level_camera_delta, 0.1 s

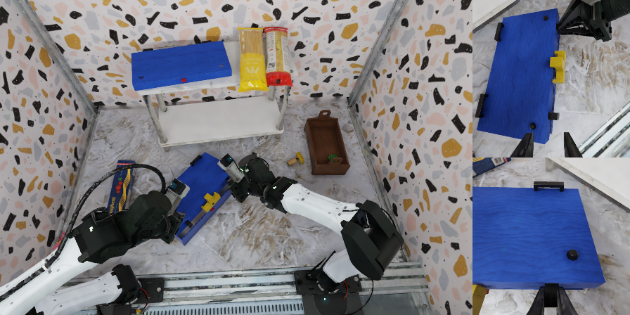R -19 825 424, -57 68 47, 64 0 77, 12. L -158 722 272, 36 77 53, 83 -1 -55, 29. Camera 949, 0 85 53, 100 0 0

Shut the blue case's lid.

R503522497499498498496 L500500500500500500501
